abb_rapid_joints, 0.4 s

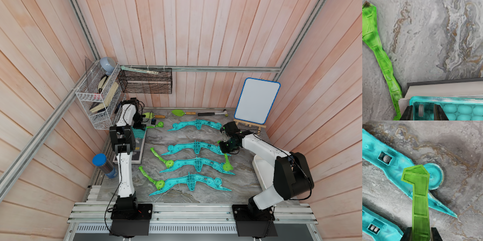R joints 18 90 60 -42 2 4, 322 -204 92, 29 7 -96, 24 -97 0, 16. L joints 6 143 134 -77 13 102, 497 318 66, 7 -21 -97, -99 10 -9, 21. Camera -128 67 886, 65 -1 -76, 0 -100 1
T_ROB_R: MoveAbsJ [18.1,90.3,60.2,-42.3,1.6,4.1], vmax, fine, tool0;
T_ROB_R: g_MoveTo 16.2;
T_ROB_L: MoveAbsJ [5.7,143.2,133.5,-77.2,12.6,102.0], vmax, fine, tool0;
T_ROB_L: g_MoveTo 20.9;

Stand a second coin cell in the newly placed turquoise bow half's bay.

T_ROB_R: g_MoveTo 0.0;
T_ROB_L: MoveAbsJ [5.4,143.0,133.3,-76.9,12.6,101.8], vmax, fine, tool0;
T_ROB_L: g_MoveTo 22.0;
